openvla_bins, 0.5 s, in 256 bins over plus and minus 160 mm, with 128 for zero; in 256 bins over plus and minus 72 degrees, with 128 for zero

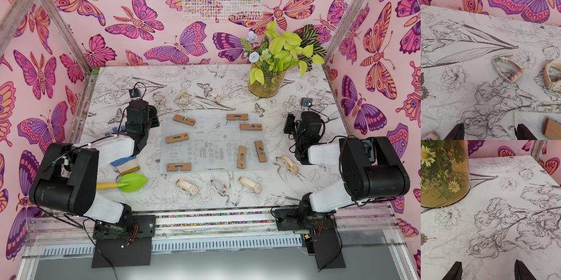R 337 -95 904, 15 -59 79, 99 12 -10, 47. L -247 -110 884, -12 -50 86, 98 -20 3, 47. Camera 825, 1 -48 -88

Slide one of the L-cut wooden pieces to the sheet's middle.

128 128 128 128 128 128 124 184 128 140 90 127 87 123
